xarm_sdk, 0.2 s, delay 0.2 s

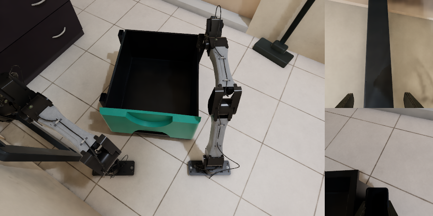R 588 -224 254, 76 -2 -65, -12 -99 -11, 22. L 98 593 415, -22 96 -17, 20 -13 -97, 62. Camera -179 -5 994, 46 0 -89, 0 -100 0
right.set_servo_cartesian([587.9, -223.8, 253.8, -170.4, -48.5, -14.3])
right.set_gripper_position(204)
left.set_servo_cartesian([97.6, 593.0, 415.2, -100.2, -9.4, 14.5])
left.set_gripper_position(567)

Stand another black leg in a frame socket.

right.set_servo_cartesian([587.4, -225.1, 260.8, -169.8, -49.5, -15.0])
right.set_gripper_position(326)
left.set_servo_cartesian([86.1, 616.7, 412.4, -100.4, -9.9, 15.1])
left.set_gripper_position(566)
